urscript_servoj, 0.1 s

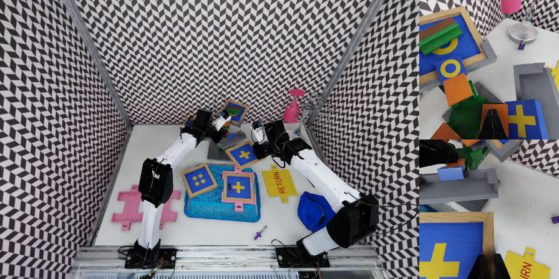R joints 22 89 82 -43 -1 -3, 393 -144 222, 58 25 -77, 42 -91 3, 12. L joints -25 124 109 -23 25 19, 515 -13 195, 48 -69 -55, -83 -56 -2, 0. Camera -107 58 905, 63 1 -78, -1 -100 -1
servoj([0.3819, 1.5560, 1.4348, -0.7474, -0.0187, -0.0591]) # right
rq_move(221) # right
servoj([-0.4316, 2.1559, 1.9106, -0.3936, 0.4329, 0.3277]) # left
rq_move(255) # left

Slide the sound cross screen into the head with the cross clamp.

servoj([0.3377, 1.6043, 1.5303, -0.8020, -0.1159, -0.1480]) # right
rq_move(255) # right
servoj([-0.4353, 2.1634, 1.9058, -0.4063, 0.4318, 0.3221]) # left
